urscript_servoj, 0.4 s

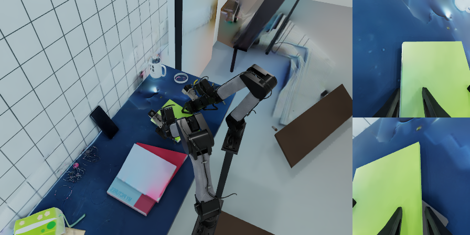R joints -20 70 17 6 -13 13, 284 -284 33, 70 1 -72, -34 -88 -34, 37. L joints -46 116 63 10 1 -32, 348 -135 31, 49 -53 -69, -38 -84 39, 36. Camera -33 633 1050, 25 -62 -74, -93 -37 0
servoj([-0.3489, 1.2274, 0.2948, 0.1119, -0.2343, 0.2343]) # right
rq_move(153) # right
servoj([-0.8089, 2.0188, 1.0934, 0.1732, 0.0185, -0.5615]) # left
rq_move(156) # left

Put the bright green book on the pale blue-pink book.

servoj([-0.3102, 1.2125, 0.2702, 0.1061, -0.3436, 0.2610]) # right
rq_move(156) # right
servoj([-0.8413, 2.0070, 1.0950, 0.2046, 0.0890, -0.5649]) # left
